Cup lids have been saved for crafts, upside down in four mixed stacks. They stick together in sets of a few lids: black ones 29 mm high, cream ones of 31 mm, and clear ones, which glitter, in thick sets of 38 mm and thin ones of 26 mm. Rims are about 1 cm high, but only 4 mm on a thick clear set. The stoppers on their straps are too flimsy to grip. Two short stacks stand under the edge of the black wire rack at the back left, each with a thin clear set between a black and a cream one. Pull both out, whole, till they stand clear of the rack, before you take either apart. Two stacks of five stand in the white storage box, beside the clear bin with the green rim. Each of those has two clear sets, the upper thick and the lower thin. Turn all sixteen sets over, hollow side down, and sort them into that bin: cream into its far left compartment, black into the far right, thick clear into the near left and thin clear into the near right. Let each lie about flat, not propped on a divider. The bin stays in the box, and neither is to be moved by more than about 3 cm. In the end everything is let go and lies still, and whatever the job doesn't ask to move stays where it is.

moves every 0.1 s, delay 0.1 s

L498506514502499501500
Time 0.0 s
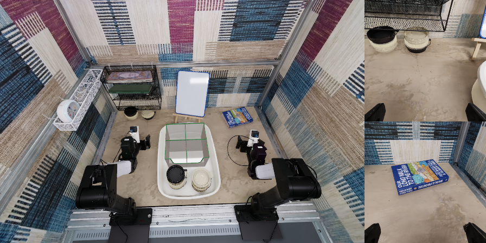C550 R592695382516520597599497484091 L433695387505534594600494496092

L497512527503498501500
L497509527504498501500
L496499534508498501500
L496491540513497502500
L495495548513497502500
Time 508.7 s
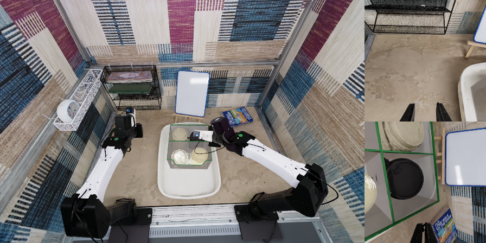C550 R534672370464564568515432572000 L435664380497557582600499504026

R512500490498479515500
R511502490499480515500
R504502488500479515500
R505504488499480515500
R504499490500483513500
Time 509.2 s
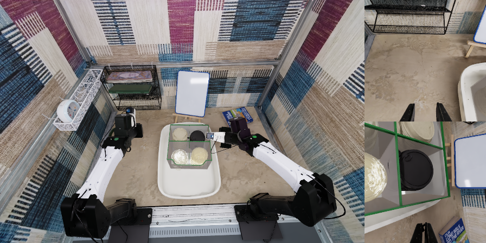C550 R544677369448564557513440579000 L435664380497557582600499504026

R497498490502484512500
R494499490502485510500
R494502491502487509500
R495502493501489508500
R496504494501491507500
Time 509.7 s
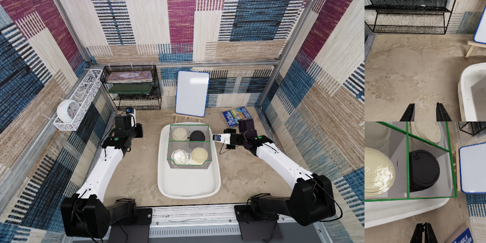C550 R547680368437559550510442581000 L435664380497557582600499504026

R497505494500492507500
R498505494500492507500
R497503495501492506500
R496500495501493505500
R495498495501494505500
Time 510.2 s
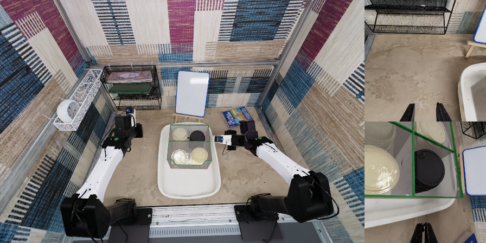C550 R548683368433557547508443582000 L435664380497557582600499504026

R496497495501495505500
R496497495501496504500
R497498495500496504500
R497498495500497503500
R498497497500497503500
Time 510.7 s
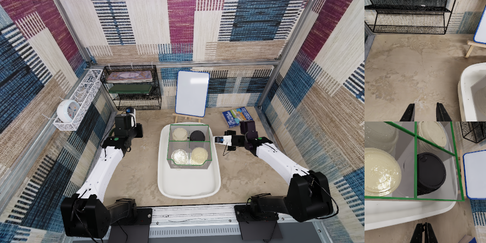C550 R547683367430555545507443582000 L435664380497557582600499504026

R498498498
R499498499
hold
hold
hold
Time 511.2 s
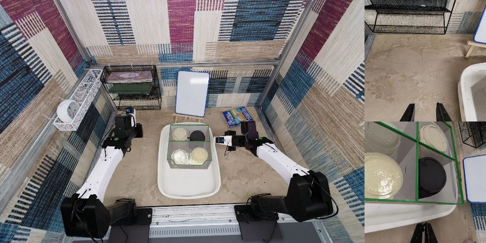C550 R547682367428554544507443582000 L435664380497557582600499504026

hold
R499510502500501498500
R497519504
R494528506500501497500
R492533508500501496500
R493522508501501497500
R493513509502502498500
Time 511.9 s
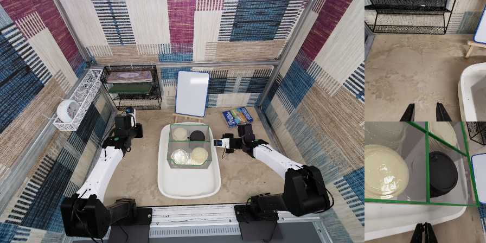C550 R545692367428556541505444583000 L435664380497557582600499504026

R493508509503502498500
R492507508502502498500
R492507508500503498500
R493505509499503499500
R492503509499503499500
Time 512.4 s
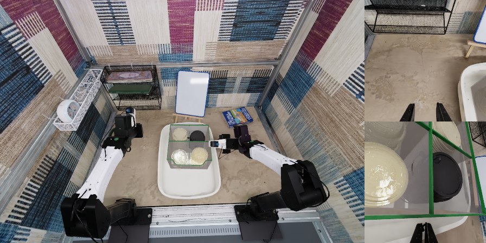C550 R542693369428555543503442581000 L435664380497557582600499504026

R492501510500503499500
R491498511500503499500
R493495512501503499500
R492494512501503500500
R489493511
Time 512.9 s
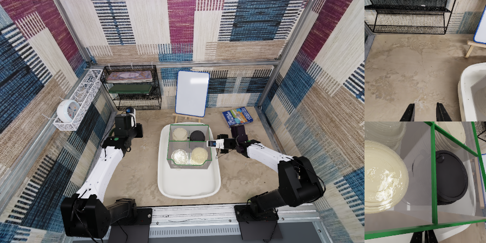C550 R541695370430557542504444583000 L435664380497557582600499504026

R489493510
R487492510
R484491510503500502500
R484490509503499502500
R485489508503499502500
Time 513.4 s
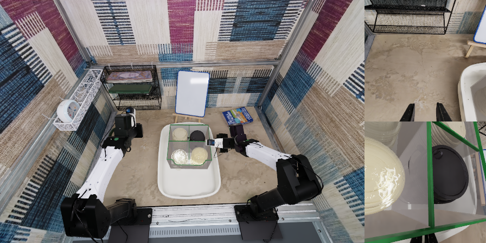C550 R540696372432559544505445583000 L435664380497557582600499504026

R485488506503498503500
R485488505503498503500
R485488505503497503500
R485487505503497503500
R487488504503497503500
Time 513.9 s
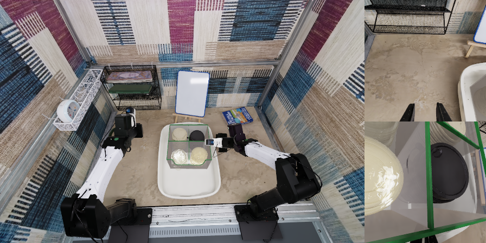C550 R539696373433560544505444583000 L435664380497557582600499504026

R489489502503497503500
R493490501503498503500
R494491501503498503500
R496492501503498503500
R497493501502498502500
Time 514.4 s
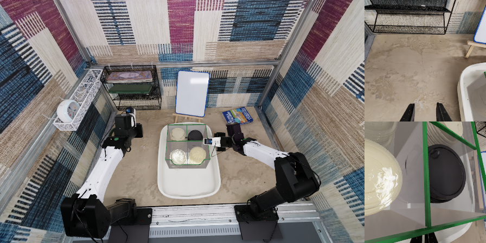C550 R538696373433559544505444583000 L435664380497557582600499504026

R497494501
R498495500
R499497500
hold
hold
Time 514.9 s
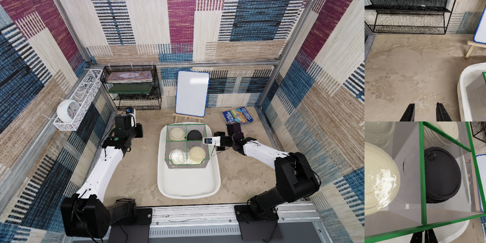C550 R537694374431557544505443582000 L435664380497557582600499504026

hold
R508494496 L500500500500500500540
R516488493 L500500500500500500540
R526479489 L500500500500500500540
R536477486 L500500500500500500528
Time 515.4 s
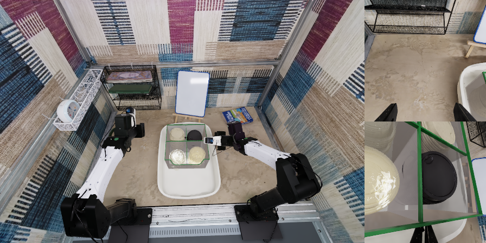C550 R537690373428554544505441581000 L435664380497557582600499504069

R534491486496503496500 L500500500500500500519
R539506485491506493540 L500500500500500500505
R537516484488507491540
R538516486487508491540
R536513488489508491540
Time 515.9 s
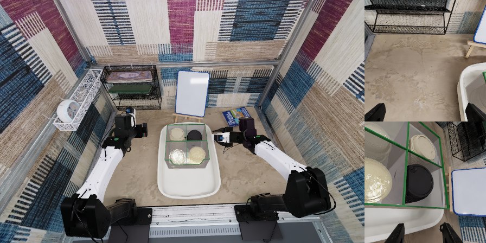C550 R543677370423546544505435576042 L435664380497557582600499504092

R532515488488507491540
R530519488488507491528
R528522489488508492512
R527523489488508492505
R526522491488508492500
